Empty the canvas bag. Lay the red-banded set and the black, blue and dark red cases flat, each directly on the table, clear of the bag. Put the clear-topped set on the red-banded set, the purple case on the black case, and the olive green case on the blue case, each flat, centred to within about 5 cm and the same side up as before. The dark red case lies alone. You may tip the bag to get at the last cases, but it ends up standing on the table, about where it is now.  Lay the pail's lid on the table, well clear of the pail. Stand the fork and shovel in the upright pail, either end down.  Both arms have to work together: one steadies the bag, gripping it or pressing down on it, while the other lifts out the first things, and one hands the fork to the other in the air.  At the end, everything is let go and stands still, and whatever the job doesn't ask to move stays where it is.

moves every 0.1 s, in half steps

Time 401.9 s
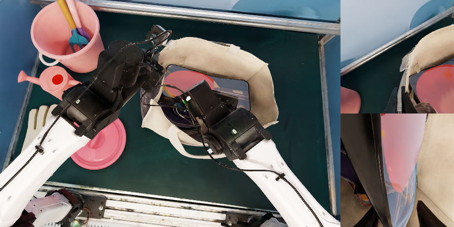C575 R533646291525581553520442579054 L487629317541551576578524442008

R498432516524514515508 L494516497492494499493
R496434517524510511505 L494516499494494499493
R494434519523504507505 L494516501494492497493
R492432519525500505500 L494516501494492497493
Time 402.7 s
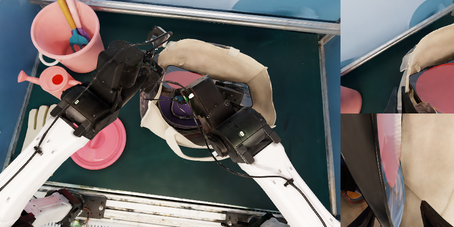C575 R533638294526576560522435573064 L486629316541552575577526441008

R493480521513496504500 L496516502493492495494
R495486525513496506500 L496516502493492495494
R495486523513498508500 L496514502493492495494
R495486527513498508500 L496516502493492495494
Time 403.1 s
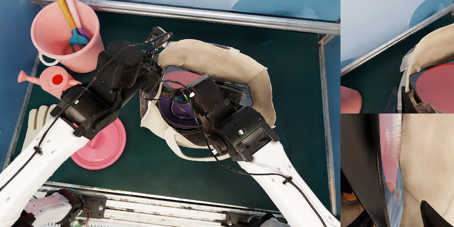C575 R533639295526575560519435573064 L486629316541552575577526441008

R495484525513498508500 L497516504493492495494
R495484525513498508500 L497514504493492495494
R495488525511498509500 L497514504493490495494
R495490525511498509500 L497514504493490495494
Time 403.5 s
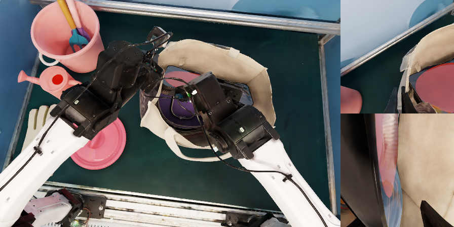C575 R534640297525574562519434572064 L486629316541552575576526441008

R495490525511498509500 L497514504493490495494
R495490521509498509500 L497514504493490495494
R492486515509498507500 L497514504493490495494
R491486511507498507500 L497514504493490495494
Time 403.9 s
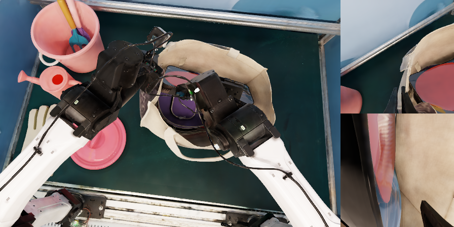C575 R534640299525574563519433572064 L486629316541552575576526441007

R491486511507498507500 L497514504493490495494
R491486511507498507500 L497514504493490495494
R491486509507498509500 L497514504493490495494
R491486509507500507500 L497514504495490495494
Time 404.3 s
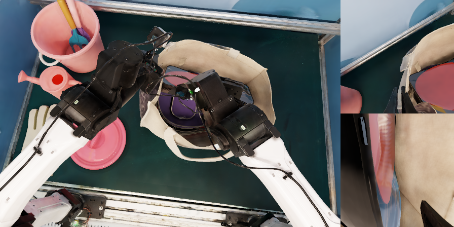C575 R534640299524574563518433572064 L486629316541552575576526441007

R491488509507500507500 L497514504495490495494
R493488505507500507500 L497514504495490495494
R493490505505500505500 L497514504495490495494
R494492503505500505500 L497514506495490495494
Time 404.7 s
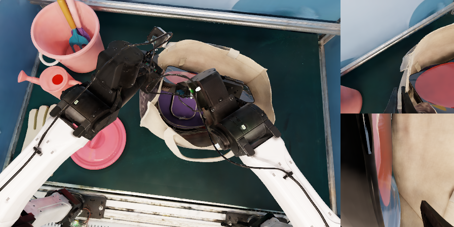C575 R534640300524573564519432571064 L486629316541552575576526441007

R496492500 L497514506495490495494
R496494500 L497514506495490495494
R498494498 L497514506495490495494
R498496496 L499514506495490495494
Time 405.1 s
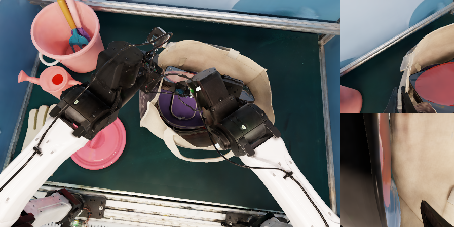C575 R533640300523573565520431570064 L486629316541552575576526441007

R500496496 L499514506495490493494
R500496496 L499514506495490493494
R500496496 L499514506495490493494
R500496496 L499514506495490493494
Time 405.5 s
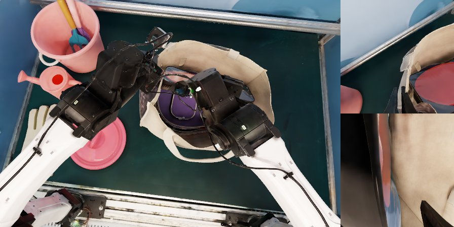C575 R533639300522573565521431570064 L486629316541552575576526441007

R501496496 L499514506495490493494
R501498496 L499514506495490493494
L499514508495490493494
L499514508495490493494
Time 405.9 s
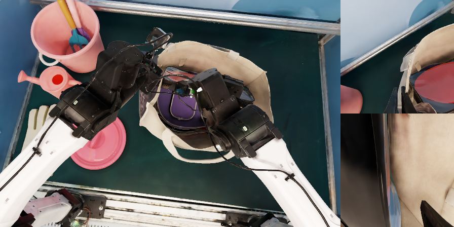C575 R533639300522572566522431569064 L486629316541553575576526440007

L499514508495490493494
L499514508495490493494
L499514508495490493494
R501506496498500496488 L499514508495490493494
R501512492498500496488 L499514508495490493494
R501516492498500496493 L499514508495490493494
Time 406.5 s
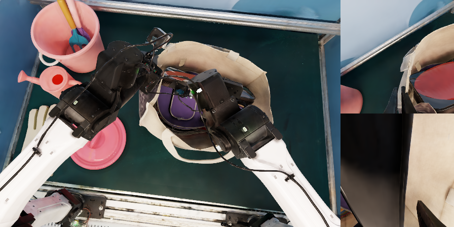C575 R533639300521572566521431569053 L486630316541553575576526440007

R503518490498500496483 L499514508495490493494
R503518490498500496483 L499514510495490493494
R503518492500502498491 L499512510495490493494
R501512496500502498464 L499512510495490491494
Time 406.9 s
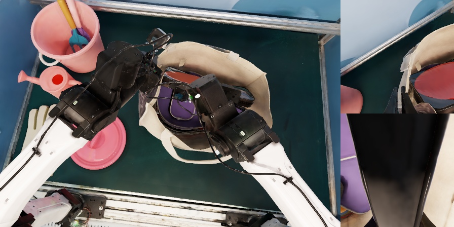C575 R532642298521573565520432571033 L486630315541553575576527440007

R502510498500502498464 L499512510495488491494
R505498507504504498471 L501512510495490491494
R505496509504504498472 L499512510495488491494
R505496509504504498472 L501512510495488491494
R505496509 L499512510495488491494
R505496509 L499512510495488491494
R505496509 L501512510495490491494
R505496509 L501512510495488491494
R505496509 L501512510495488491494
R505496509 L499512510495488491494
R505496507 L499512510495490491494
R505496507 L501512510495490491494
R505496507 L501512510495490491494
R505496507 L499512510495488491494
R505496507 L501512510495490491494
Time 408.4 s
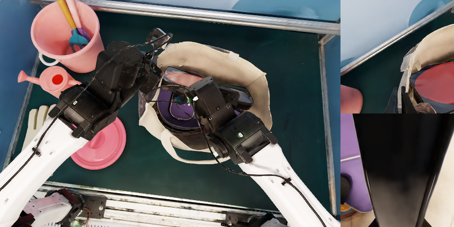C575 R532643297521574564520433571030 L486630315541553575576526440007

R505498507 L501512510495490493494
R505498507 L501512510495490491494
R503498508 L501512510495490491494
R503498508 L501512510495490493494
R505498507 L501512510495490493494
R495476491506502501490 L501512510495490493494
R485456474509504505490 L501512510495490491494
R480444468497502512490 L501512510495490491494
R479436464485500524490 L501512510495490491494
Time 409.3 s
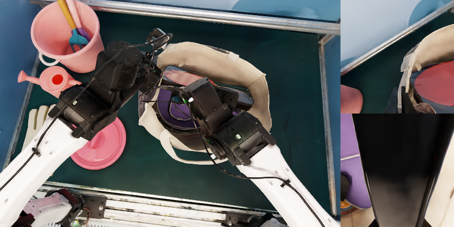C575 R531639296523573564521432570030 L486630315540553574575526440007

R486448465470500534490 L501512510495490491494
R489470463461498543490 L501512512497488490494
R490488455456502550490 L501512512497488490494
R487494447456506556490 L501512512497488490494
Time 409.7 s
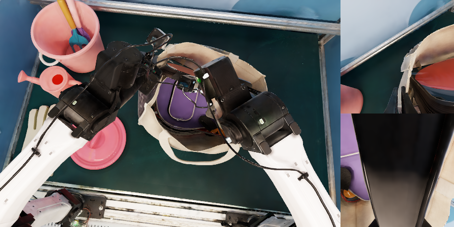C575 R534631297516582554533444576030 L486630315540553574575527440007

R483492442457510560490 L501512512497488490494
R476492438457512562490 L501512512497488490494
R468492437460508565490 L501512512497488490494
R462494436462504569490 L501512512497488490494
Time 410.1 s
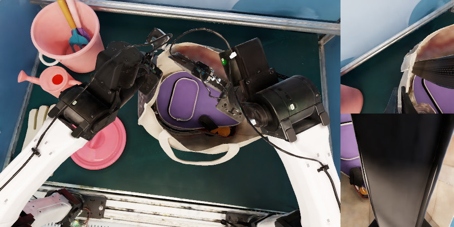C575 R537629296503590543552462576030 L486630315540553574575527440007

R457490445471498572490 L501512512497488490494
R452478454477492577490 L501512512497488490494
R454462457490490580490 L501512512497488490494
R455442459500488583490 L501512512497488490494
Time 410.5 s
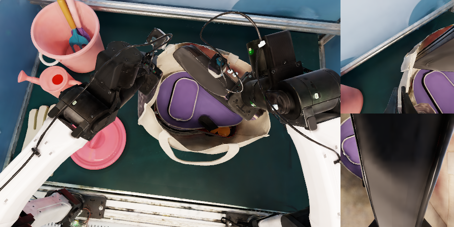C575 R540630295485593534564483575030 L486630315540553574575527440007

R457422461514490581490 L501512512497488490494
R455406463524492582490 L501512512497488490494
R461388475539498572490 L501512512497488490494
R464370486550506564490 L501512512497488490494
